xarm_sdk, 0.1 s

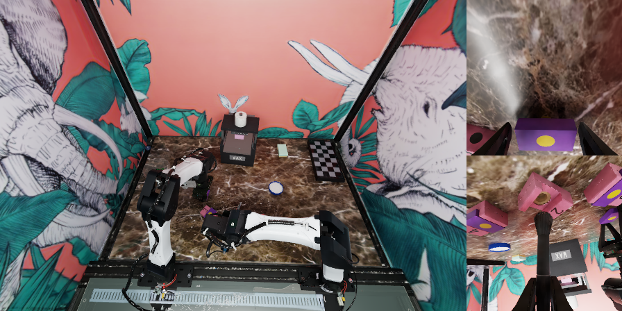R 198 43 128, 68 -5 -73, 25 95 18, 13. L 342 196 21, -1 1 -100, 98 -18 -1, 73. Camera -115 53 863, 64 1 -77, 2 -100 1
right.set_servo_cartesian([197.5, 43.0, 127.6, 166.5, 41.5, 156.1])
right.set_gripper_position(119)
left.set_servo_cartesian([342.2, 196.0, 21.4, -179.2, -0.2, 79.8])
left.set_gripper_position(646)

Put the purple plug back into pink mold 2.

right.set_servo_cartesian([205.0, 43.1, 111.6, 165.3, 43.2, 154.8])
right.set_gripper_position(0)
left.set_servo_cartesian([342.0, 196.1, 21.2, -179.2, -0.2, 79.8])
left.set_gripper_position(655)
